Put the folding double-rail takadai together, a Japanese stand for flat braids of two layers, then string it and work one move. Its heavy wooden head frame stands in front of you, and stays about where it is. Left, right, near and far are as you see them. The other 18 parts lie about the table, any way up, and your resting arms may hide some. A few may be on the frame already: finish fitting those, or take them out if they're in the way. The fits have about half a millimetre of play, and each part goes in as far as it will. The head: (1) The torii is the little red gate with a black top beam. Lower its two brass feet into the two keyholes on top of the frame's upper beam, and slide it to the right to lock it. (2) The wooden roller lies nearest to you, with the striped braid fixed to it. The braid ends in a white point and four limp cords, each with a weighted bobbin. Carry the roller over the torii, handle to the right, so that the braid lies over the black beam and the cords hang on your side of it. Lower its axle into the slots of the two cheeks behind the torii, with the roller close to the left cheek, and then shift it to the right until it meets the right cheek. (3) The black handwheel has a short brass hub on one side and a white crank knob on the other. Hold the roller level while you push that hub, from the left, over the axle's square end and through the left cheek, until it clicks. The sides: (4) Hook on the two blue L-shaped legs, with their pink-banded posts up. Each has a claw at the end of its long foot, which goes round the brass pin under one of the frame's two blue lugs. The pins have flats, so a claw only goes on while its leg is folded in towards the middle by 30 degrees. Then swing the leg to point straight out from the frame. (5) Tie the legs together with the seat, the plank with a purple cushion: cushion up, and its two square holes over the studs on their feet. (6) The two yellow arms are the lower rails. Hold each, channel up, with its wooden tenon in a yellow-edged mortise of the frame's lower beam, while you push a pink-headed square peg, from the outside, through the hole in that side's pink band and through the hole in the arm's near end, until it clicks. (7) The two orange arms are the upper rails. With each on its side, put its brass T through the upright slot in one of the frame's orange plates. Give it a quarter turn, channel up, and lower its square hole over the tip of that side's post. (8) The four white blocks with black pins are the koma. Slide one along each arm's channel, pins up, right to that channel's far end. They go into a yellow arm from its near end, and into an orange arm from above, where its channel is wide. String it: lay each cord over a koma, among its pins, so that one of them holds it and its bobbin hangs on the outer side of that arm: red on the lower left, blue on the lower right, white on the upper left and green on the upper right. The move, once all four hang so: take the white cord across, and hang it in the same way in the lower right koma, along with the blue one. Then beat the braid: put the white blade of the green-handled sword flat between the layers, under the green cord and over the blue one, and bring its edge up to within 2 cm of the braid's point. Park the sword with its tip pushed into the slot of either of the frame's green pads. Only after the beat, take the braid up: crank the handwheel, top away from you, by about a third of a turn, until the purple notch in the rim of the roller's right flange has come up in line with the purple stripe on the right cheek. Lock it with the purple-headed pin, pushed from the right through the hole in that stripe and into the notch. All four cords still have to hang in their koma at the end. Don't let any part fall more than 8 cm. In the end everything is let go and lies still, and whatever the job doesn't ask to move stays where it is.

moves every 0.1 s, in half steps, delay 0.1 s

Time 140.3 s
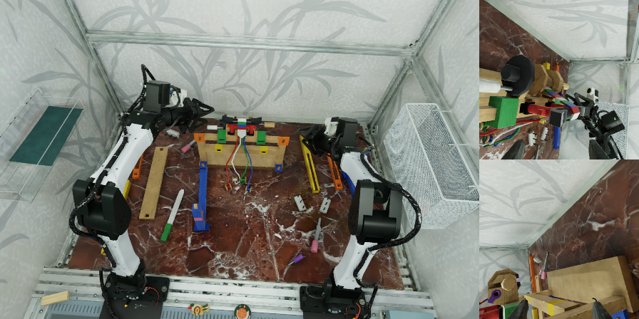C555 R559700419447548570547586477049 L477670410572549549550414512050

R534502483489530475500 L487580434476496541500
R535504481487532473500 L484590428475498545500
R528502483490526479500 L483578441476498538500
R534500480489528477500 L484582434476502541500
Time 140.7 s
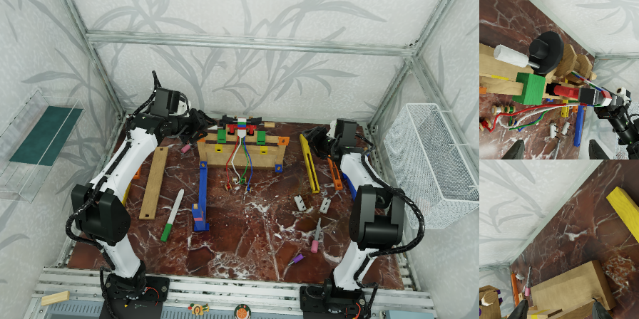C555 R563701417463557573553578466049 L478677402562564545564425517050

R540502480487534473500 L480584432475502545500
R545504477486538469500 L481594425472506551500
R548500477484542468500 L483598418471508555500
R552498476484546468500 L478602422469510557500
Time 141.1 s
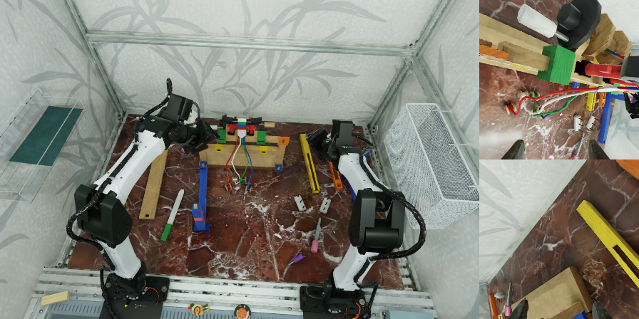C555 R567704415479566573558568455049 L479684396552576540576438519050

R558496476484548468500 L474606427468510558500
R559488477486548466500 L470610431466512560500
R561482481490548465500 L470612434465514561500
R561484481490550465500 L469608432466516560500
